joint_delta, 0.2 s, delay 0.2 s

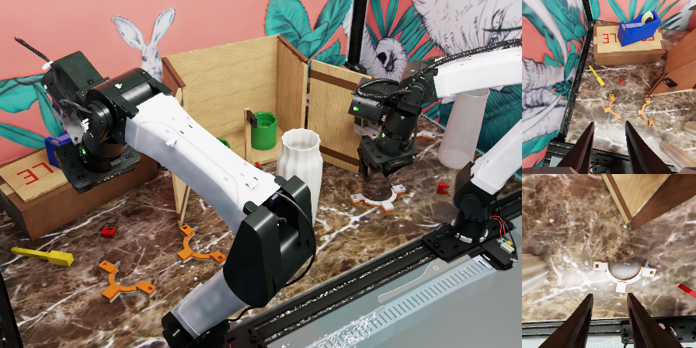R joints 42 66 45 -59 9 47, 171 -187 90, 23 0 -97, -10 -99 -3, 47. L joints 23 56 75 -71 7 10, 225 370 276, 60 11 -79, 18 -98 -1, 43. Camera -474 480 797, 67 -40 -62, -51 -86 0

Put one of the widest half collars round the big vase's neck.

R517464461470510567501 L500500500500500500499
